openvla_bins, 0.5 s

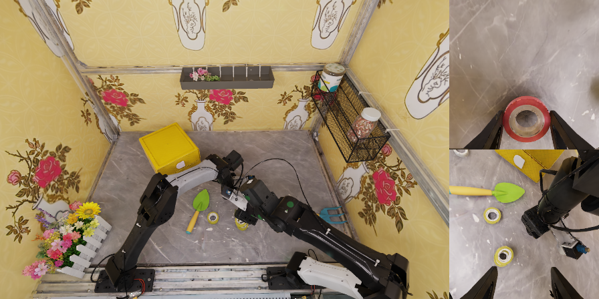R 60 189 744, -36 10 93, 45 -85 26, 59. L 43 198 952, 32 61 72, 6 75 -66, 53. Camera 885, -2 -65 -76

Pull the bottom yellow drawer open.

95 139 139 134 122 146 166 96 92 89 147 128 139 139
